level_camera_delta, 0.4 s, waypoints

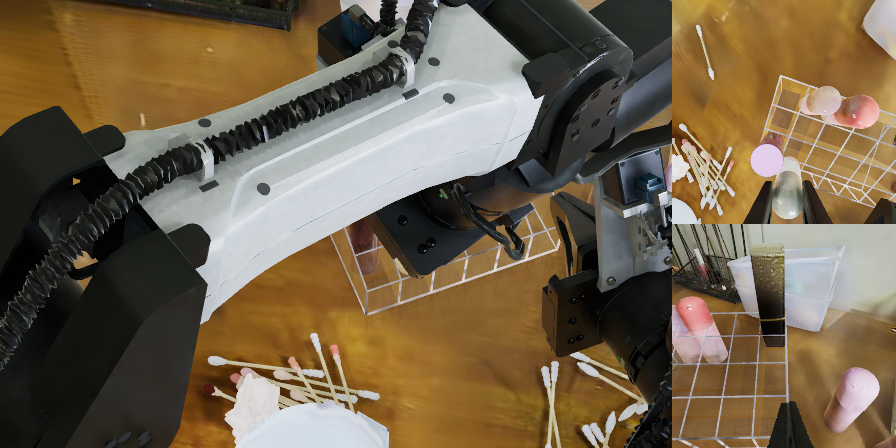R 154 719 444, -34 26 90, 93 -1 36, 1. L 46 668 413, -26 90 34, 78 -2 63, 21. Camera 765, 0 86 52, 100 0 0

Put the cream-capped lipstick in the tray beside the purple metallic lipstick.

R500503499498500500499 L503516499498501503489
